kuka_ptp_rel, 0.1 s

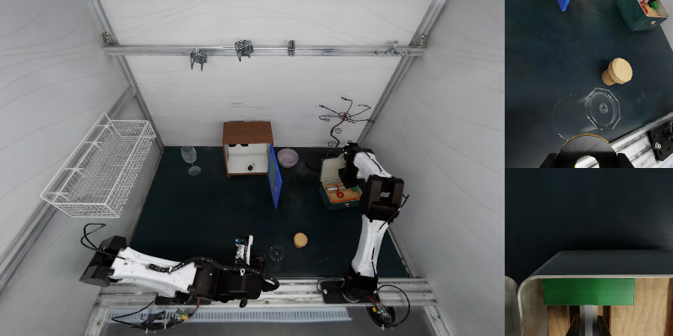R joints -9 129 108 -66 12 71, 444 -413 58, 4 -23 -97, -99 -16 -1, 12. L joints -97 59 35 -27 -41 -75, 78 35 144, 59 -55 -59, -30 -83 48, 43. Camera -130 65 883, 64 -1 -77, -1 -100 1

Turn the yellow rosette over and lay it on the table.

R: PTP_REL {A1 0.05, A2 -0.14, A3 -0.12, A4 0.07, A5 0.11, A6 0.06}
R: GRIP(24.6)
L: PTP_REL {A1 3.62, A2 0.79, A3 -2.53, A4 9.93, A5 3.29, A6 3.70}
L: GRIP(32.7)
